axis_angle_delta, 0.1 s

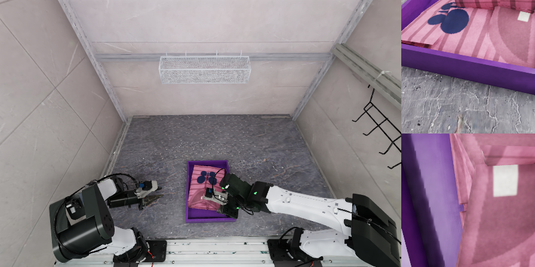R 149 -16 70, 6 45 -89, 97 -25 -6, 42. L 206 245 86, 31 -86 -40, -95 -31 -6, 30. Camera -51 68 801, 64 0 -77, -1 -100 0

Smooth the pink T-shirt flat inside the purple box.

right position: 0.7 1.7 -0.4; rotation: 0.64 -0.67 -0.38 1.3; gripper: 4.2
left gripper: 3.0
